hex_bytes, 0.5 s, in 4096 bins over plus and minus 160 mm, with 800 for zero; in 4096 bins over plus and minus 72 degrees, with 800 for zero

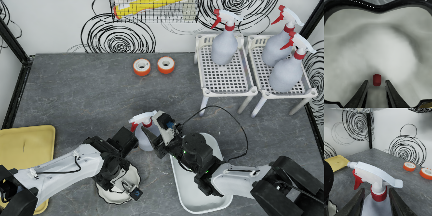R -32 683 335, -73 14 67, 68 1 73, 44. L -151 816 216, -7 100 7, -63 0 -77, 30. Camera 845, 0 87 50, 100 0 0

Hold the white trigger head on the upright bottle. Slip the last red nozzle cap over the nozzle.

7F67FA86D8008008008838007FC812800800800AE2
